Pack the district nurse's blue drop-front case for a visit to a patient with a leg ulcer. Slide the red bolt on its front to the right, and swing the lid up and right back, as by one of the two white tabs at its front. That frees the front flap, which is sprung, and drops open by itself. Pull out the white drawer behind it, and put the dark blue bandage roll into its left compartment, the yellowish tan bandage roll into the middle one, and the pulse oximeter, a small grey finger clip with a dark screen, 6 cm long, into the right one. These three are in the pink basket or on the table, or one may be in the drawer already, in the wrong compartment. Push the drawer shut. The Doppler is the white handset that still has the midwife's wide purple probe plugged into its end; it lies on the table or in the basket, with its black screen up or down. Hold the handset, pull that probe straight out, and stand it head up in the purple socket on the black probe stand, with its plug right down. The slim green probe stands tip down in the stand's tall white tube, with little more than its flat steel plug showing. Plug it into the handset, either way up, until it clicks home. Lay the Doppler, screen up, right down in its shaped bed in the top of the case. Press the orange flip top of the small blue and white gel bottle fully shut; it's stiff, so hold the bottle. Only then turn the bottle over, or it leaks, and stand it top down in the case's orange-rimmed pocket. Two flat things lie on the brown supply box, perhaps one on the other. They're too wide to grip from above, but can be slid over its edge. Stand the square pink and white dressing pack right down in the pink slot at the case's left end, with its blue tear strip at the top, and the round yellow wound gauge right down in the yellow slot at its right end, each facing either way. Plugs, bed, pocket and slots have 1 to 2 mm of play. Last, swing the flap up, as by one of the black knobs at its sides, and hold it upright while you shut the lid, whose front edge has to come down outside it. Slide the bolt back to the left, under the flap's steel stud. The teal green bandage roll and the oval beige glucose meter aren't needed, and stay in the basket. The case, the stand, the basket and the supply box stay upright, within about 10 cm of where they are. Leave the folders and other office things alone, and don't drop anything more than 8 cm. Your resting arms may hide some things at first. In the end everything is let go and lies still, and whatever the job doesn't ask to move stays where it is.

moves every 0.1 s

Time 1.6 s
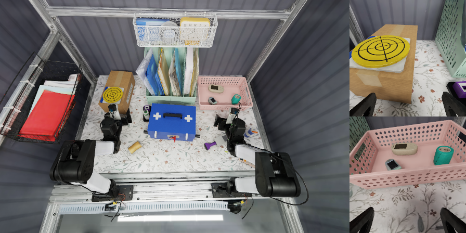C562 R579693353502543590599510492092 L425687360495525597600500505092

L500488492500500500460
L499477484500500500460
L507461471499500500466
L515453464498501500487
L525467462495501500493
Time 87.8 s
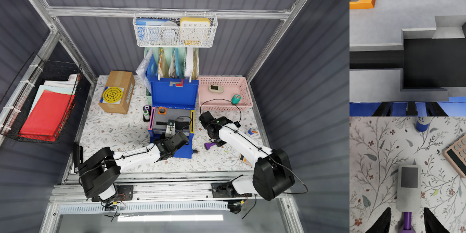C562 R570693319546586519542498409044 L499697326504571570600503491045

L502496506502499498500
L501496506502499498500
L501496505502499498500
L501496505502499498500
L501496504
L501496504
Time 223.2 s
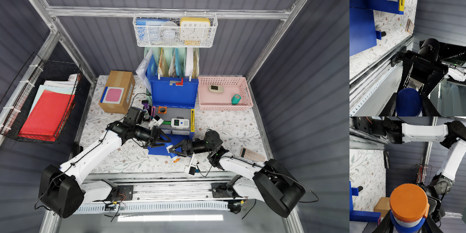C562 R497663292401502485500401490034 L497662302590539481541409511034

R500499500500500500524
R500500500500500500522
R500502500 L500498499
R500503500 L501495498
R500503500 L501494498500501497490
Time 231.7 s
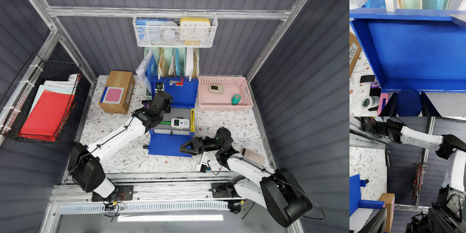C562 R509663295401501485500400490056 L488660361506557582600498494034

L498531498498500502490
L498538497497500502490
L497546495495501503490
L497552495493501503490
L497557494491501504490
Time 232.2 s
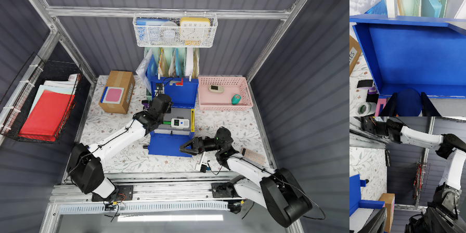C562 R509663295401501485500400491056 L488660362507549587600495495034

L498561494489501505490
L498564491487502506490
L498567489485502507490
L498570487484503507490
L498571486483503508490
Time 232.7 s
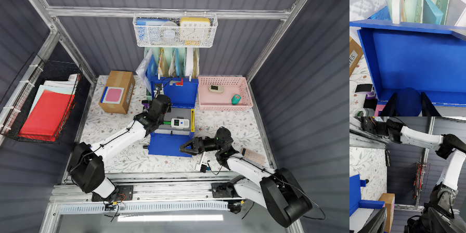C562 R509663295401501485500400491056 L488659364506544590600493497034

L498570485482504508490
L499571484481504509490
L498571483480504509490
L498571483480504509490
L498571483480504509490
L499571483480504509490
L499571483480504509490
L498571483480504509490
L498571483480504509490
L498571483480504509490
L499571482480504509490
L499571482480504509490
L500500500500500500490
L500500500
L500502500
L501503499
L499502493495501502490
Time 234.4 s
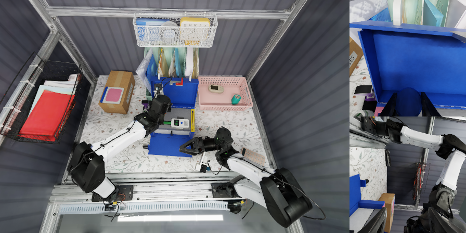C562 R509663295401501485500400491057 L488659364506543590600493497034

L497500488491502503490
L496500488491502504490
L496491486486503505490
L495482484482503507490
L496483486485502505490
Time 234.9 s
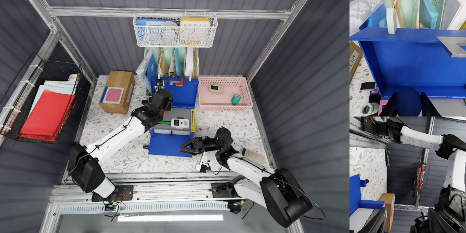C562 R509663295401501485500400491057 L489651363508551585600496493034

L495499487489501505490
L493525486488500506490
L492529488489500506490
L494523492492499504490
L496520494494499503490
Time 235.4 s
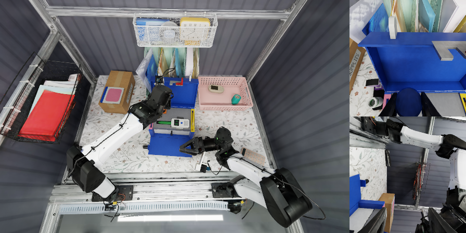C562 R509663295401501485500400491057 L488650361507557582600498492034

L497517495496499502490
L497513497497499502490
L498506499
hold
L500497501
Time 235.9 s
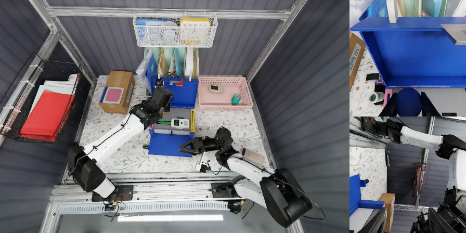C562 R509663295401501485500400491057 L487655359505561579600500493034

L500496501
L500496501
L500496501
L500496501
L500497501
L500497501
L499497501
L499497501
R505494513496503501500 L500497501
R509487526491506501500 L500497501
R508487525492506501500 L500497501
R509485527490506501500 L500497501
R510486528487506501500 L501497501
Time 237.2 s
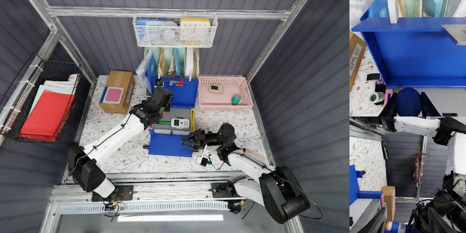C562 R512658304400499494501400498057 L487655359505561579600501494034

R512486534485507501500 L501497501
R513486538484508501500 L501497501
R513488538484507502500 L501498501
R512491535484507502500
R512494536483508502500
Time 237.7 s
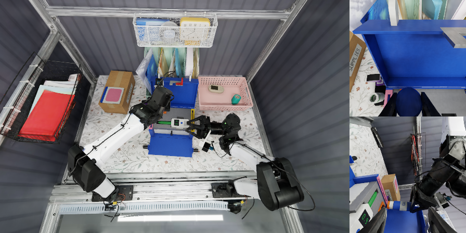C562 R517654319400497505503401514057 L487654359505560580600500494034

R513495537483508501500
R512496536484508501500
R513501539483509501500
R512506538482509501500
R512509538482509501500
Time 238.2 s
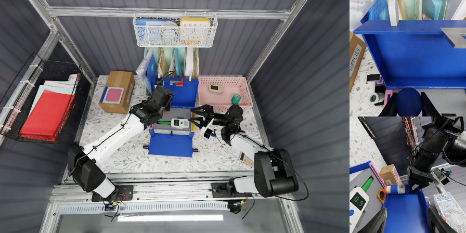C562 R522652334401497517508405531057 L487654359505560580600500494034

R509507527486507501500
R508506522488506501500
R507506519489506501500
R507505520490506500500
R506505518491505500500
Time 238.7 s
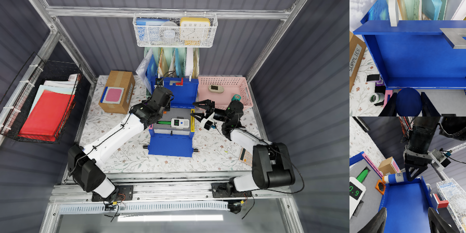C562 R524653342403499524511409541057 L487654359505560580600500494034

R506505516492505500500
R505507514492504500500
R505507512492504500500
R505506512493503500500
R505505512493503500500
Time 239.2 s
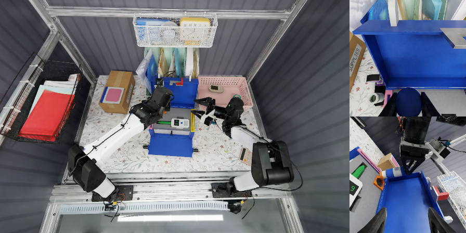C562 R526653347404500527513412545057 L487654359505560580600500494034

R504505510494503500500
R503506507495502500500
R502505504496502500500
R502505503497501500500
R502504503497501500500
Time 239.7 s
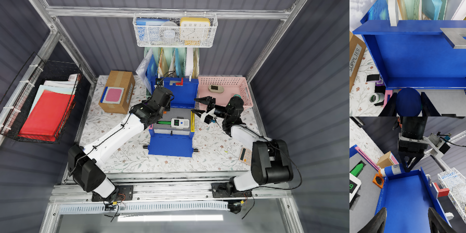C562 R526654348404500528514413547057 L487654359505560580600500494034

R502504503
R501503502
R500502501
hold
hold
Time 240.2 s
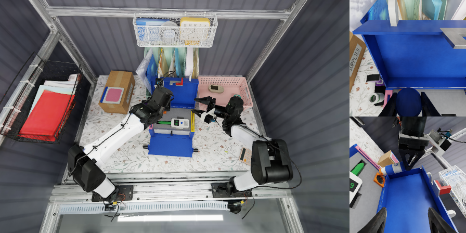C562 R527655349404501529514414549057 L487654359505560580600500494034

hold
L501496502507500499490
L502492505514500498490
L501497503519500497490
L500497497522500497490
L501490496520501496490
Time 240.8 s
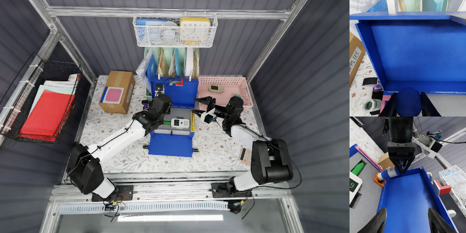C562 R527655349404501529514414549057 L487660360504552585600501494034

L501482499517501495490
L501485499511501496490
L500490498508501497490
L499495495506501498490
L499498494504501499490
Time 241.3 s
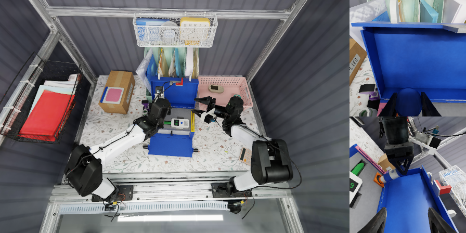C562 R527655349404501529514414549057 L488659361506540591600498495034

L499496494503501499490
L499494494
L499495494
L499496493
L499496493
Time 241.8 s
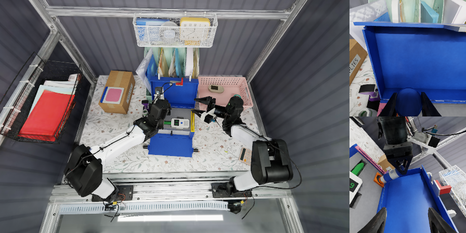C562 R527655349404501529514414549057 L487659361506539592600498495034

L500495494
L500495496
L501497498
hold
hold
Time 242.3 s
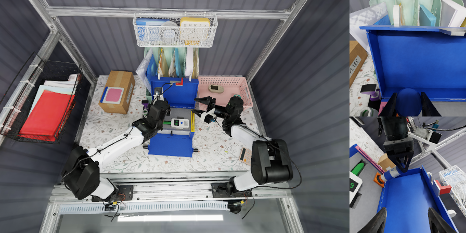C562 R527655349404501529514414549057 L487658360507537592600497494034

L500502500
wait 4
L501504501
L501506501501500500490
L501510501
L501513502
L502514502
L503516503
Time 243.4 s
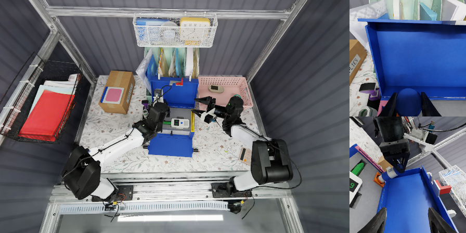C562 R527655349404501529514414549057 L487660359507536593600497493034

L503521503
L502525503
L502531503497500501490
L503537502494500502490
L503536501493500503490
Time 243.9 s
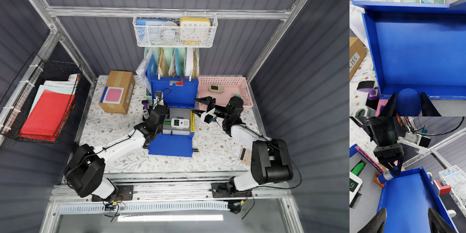C562 R527655349404501529514414549057 L487665359506536593600498494034

L503533501493500502490
L502529500492500500490
L503530500492500500490
L502530499491500500490
L502530499491501501490
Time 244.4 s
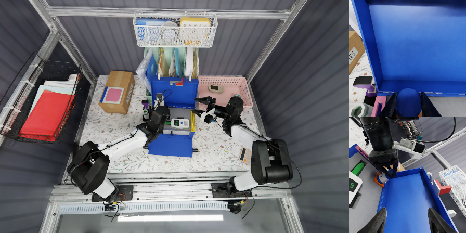C562 R527655349404501529514414549057 L487670360505539592600498495034

L502529499491501501490
L503530499491501501490
L503531499490501502490
L503530499490501502490
L503526498491501502490
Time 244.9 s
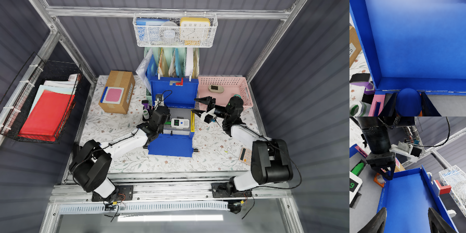C562 R527655349404501529514414549057 L487673360505541591600498495034

L502523498492501502490
L502522498492501502490
L503522498493501502490
L503522498493501502490
L502521498493501502490
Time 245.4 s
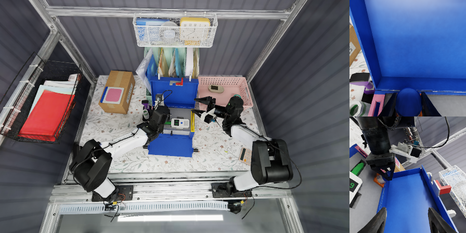C562 R527655349404501529514414549057 L487674360505542590600498495034

L502520497493501502490
L502520497494501501490
L502520497494501501490
L502520497494501501490
L502520497494501501490
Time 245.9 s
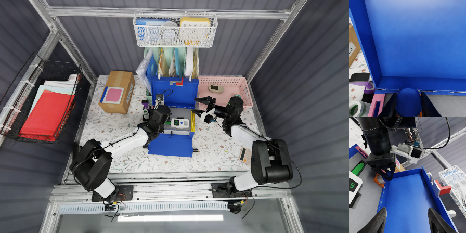C562 R527655349404501529514414549057 L487674361505543590600499496034

L502520497494501501490
L502520497494501501490
L502520497494501501490
L502520497494501501490
L502513498499502500490
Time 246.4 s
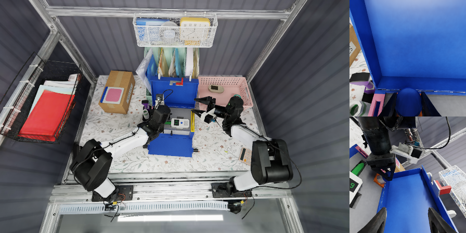C562 R527655349404501529514414549057 L487674361504543590600499496034

L503506499504502499490
L503506498505503499490
L502505498506503499490
L503504498505502499490
L503505498503502500490
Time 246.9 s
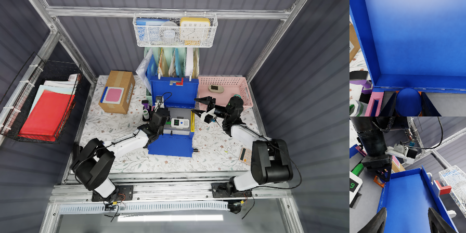C562 R527655349404501529514414549057 L487676360506541591600498495034

L503503499
L502504498
L502507499
L502508499
L502506499
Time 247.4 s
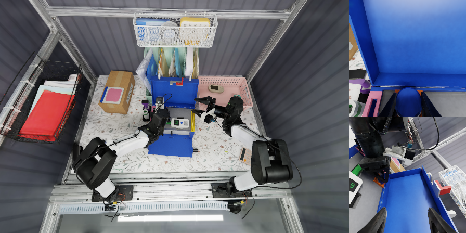C562 R527655349404501529514414549057 L487678360506540591600498494034

L502504499
L502502499
L502502499
L502502499
L501502499
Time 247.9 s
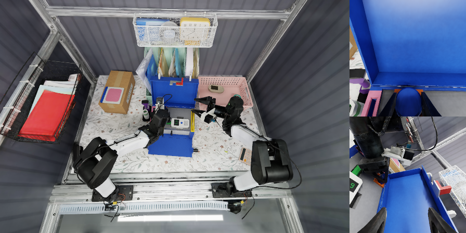C562 R527655349404501529514414549057 L487679360506540591600498494034

L501501499
L501499499
L501499499
L501499499
hold
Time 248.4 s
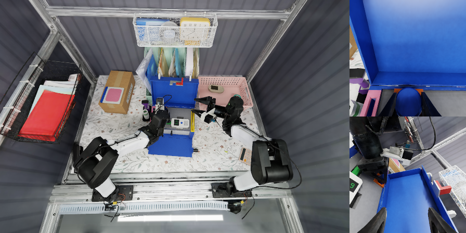C562 R527655349404501529514414549057 L487679360507539592600498494034

hold
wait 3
L501499499499500500518
L501499499499500500518
L501498499499500500516
L496497501
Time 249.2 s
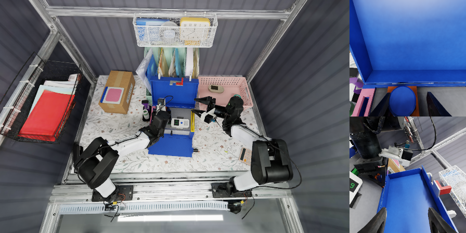C562 R527655349404501529514414549057 L489680359510540591600497490050

L492493501
L492489499
L493479493
L493469487502497499500
L485463485502500504500
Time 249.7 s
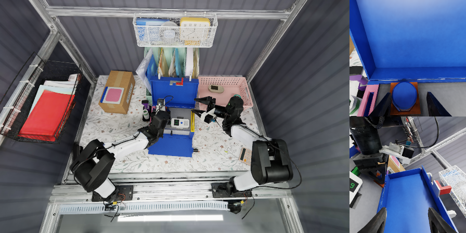C562 R527655349404501529514414549057 L488678357509542590600499490050

L476464484501502510500
L462478492498505517500
L456493498496508523500
L451505507494510527500
L454509509493512529500
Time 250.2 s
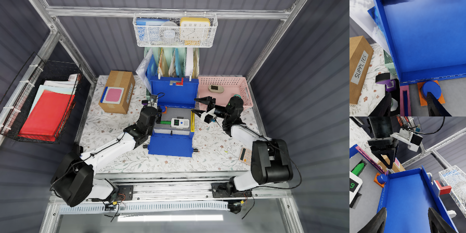C562 R527655349404501529514414549057 L475669356508545589597516483050

L458506512494514528500
L460501514495515527500
L474496510497512520500
L476491513498512519500
L474488518499513519500
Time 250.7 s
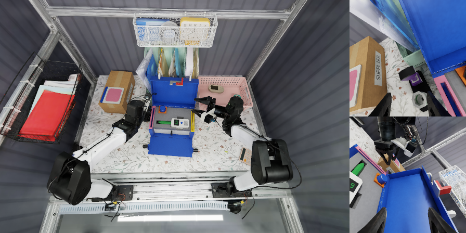C562 R527655349404501529514414549057 L461673360506554584586540468050

L478488516500511516500
L471493520499510518500
L472499521497512520500
L478500519497511517500
L472500521497510518500
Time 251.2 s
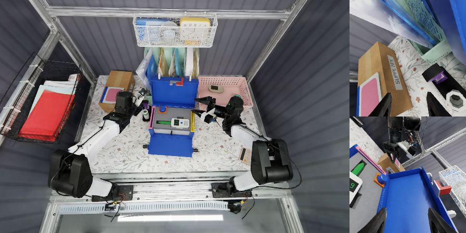C562 R527655349404501529514414549057 L449671368504557582573555459050

L470499522497511519500
L475498521497510516500
L471498523497510518500
L471499524496511519500
L475499522497510517500
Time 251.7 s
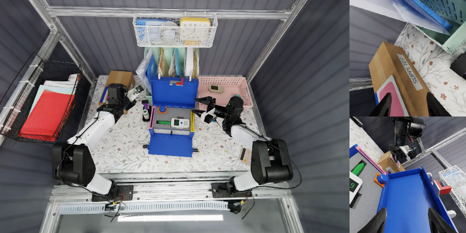C562 R527655349404501529514414549057 L438671376501561579555566449050

L471501524497510517500
L470502525496511518500
L473501525496510517500
L471500527496510517500
L472501528496510517500
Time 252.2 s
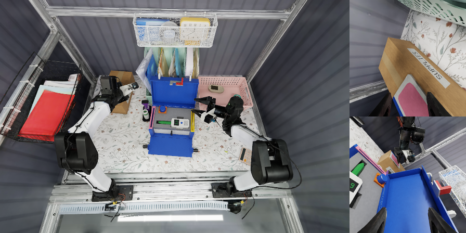C562 R527655349404501529514414549057 L428672387496564577535573441050

L472501529496510517500
L471503530496509517500
L473504527495509516500
L476503525496508514500
L479504520496507512500
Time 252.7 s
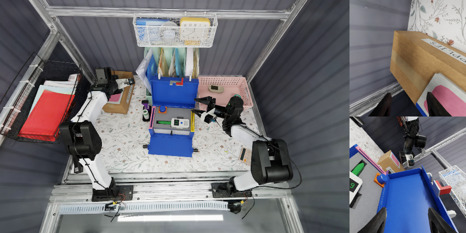C562 R527655349404501529514414549057 L418672399492565576516576437050

L486504511497505508500
L488506509497503505500
L490507508498502503500
L489507511
L488507510
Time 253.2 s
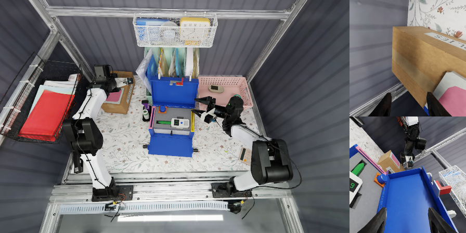C562 R527655349404501529514414549057 L415674402491566575509575435050

L489506509
L489505509499501501500
L490504509
L490505508
L492505505
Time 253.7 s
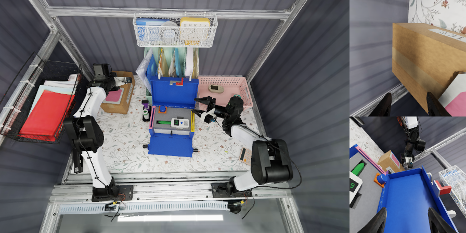C562 R527655349404501529514414549057 L412675405491566575508575435050

L494505503
L495503502
L495501503
L495501503
L495501503
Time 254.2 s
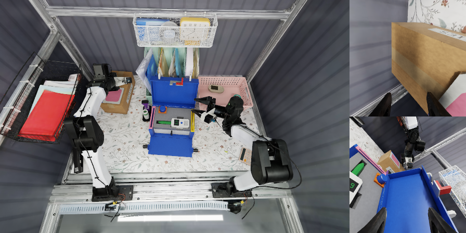C562 R527655349404501529514414549057 L412675406491566574507575434050

L495502501
L496503500
L498502500
hold
hold
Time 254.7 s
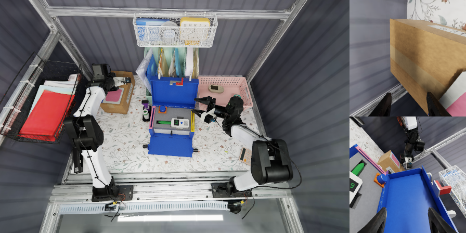C562 R527655349404501529514414549057 L411676406491567574508575434050

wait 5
L505503502
L508507504500501501500
L507511505
L506514504
L504513504
